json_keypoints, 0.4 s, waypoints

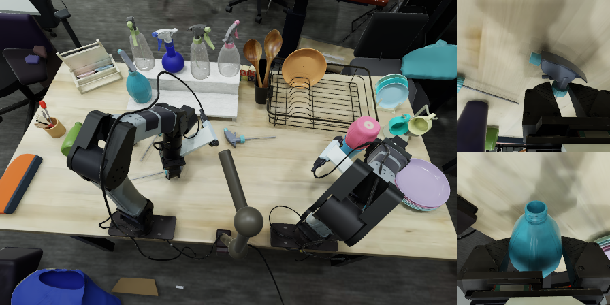R 104 -422 58, -17 -20 -96, 80 -60 -2, 82. L 192 200 24, -14 21 -97, -91 -41 5, 28. Camera -186 -20 849, 49 2 -87, 7 -100 1
{"right": {"points": [124.9, -397.7, 174.0, 63.3, -391.7, 59.2, 144.6, -452.8, 57.5]}, "left": {"points": [209.3, 175.7, 140.2, 170.4, 190.6, 25.1, 213.9, 210.3, 22.9]}}

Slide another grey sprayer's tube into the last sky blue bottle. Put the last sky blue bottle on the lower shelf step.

{"right": {"points": [131.4, -331.0, 276.1, 132.0, -323.5, 152.5, 171.5, -368.8, 165.1]}, "left": {"points": [217.7, 175.1, 224.0, 209.9, 151.5, 106.2, 227.9, 160.2, 104.9]}}
